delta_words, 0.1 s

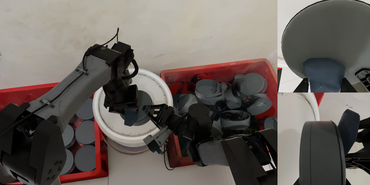R 30 635 240, -84 24 48, -26 -97 3, 43. L -30 613 233, 30 93 -22, 95 -30 4, 45. Camera 718, 0 90 44, 100 0 0

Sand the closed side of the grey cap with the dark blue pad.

R left 6 up 1 near 7 ccw 3 close 43 L left 7 down 1 away 36 tipaway 2 cw 1 close 41
